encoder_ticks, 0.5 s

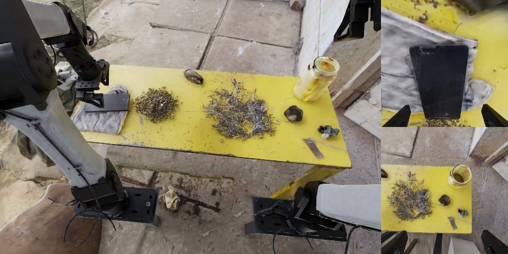R joints -12 76 98 -84 -6 -10, 275 -273 310, 48 1 -88, -1 -100 -2, 95. L joints 21 106 75 -58 1 -76, 318 347 58, 3 0 -100, 99 11 2, 90. Camera -75 13 542, 51 7 -86, 8 -100 -3
1907,2916,3163,1096,1977,1929,95,2284,3248,2901,1387,2056,1181,90

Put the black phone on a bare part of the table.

1907,2916,3163,1096,1977,1929,95,2289,3254,2894,1378,2056,1175,89
